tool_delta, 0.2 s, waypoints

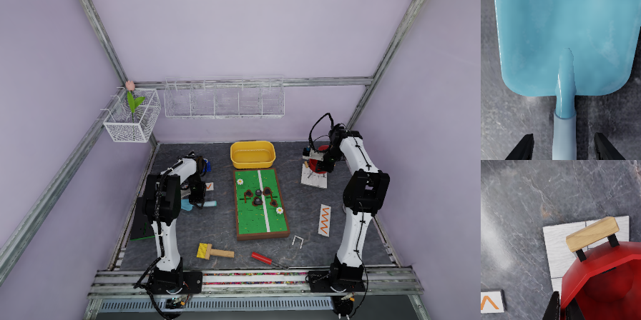R 368 767 570, -23 97 9, 40 1 92, 4. L -194 853 441, 6 97 -23, -4 23 97, 52. Camera 877, -1 77 64, 100 1 0

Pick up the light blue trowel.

R498494501502500500496 L496499505501498500499
